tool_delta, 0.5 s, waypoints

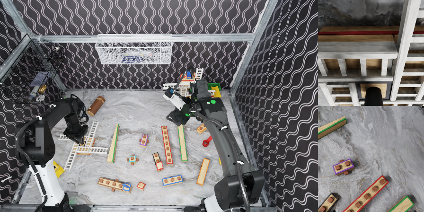R 54 634 461, -56 72 42, 58 -2 81, 70. L -422 847 431, -1 96 -26, 100 -1 -5, 18. Camera 914, -1 79 62, 100 1 0

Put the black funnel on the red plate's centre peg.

R500500499500500501501 L503500510501500500482
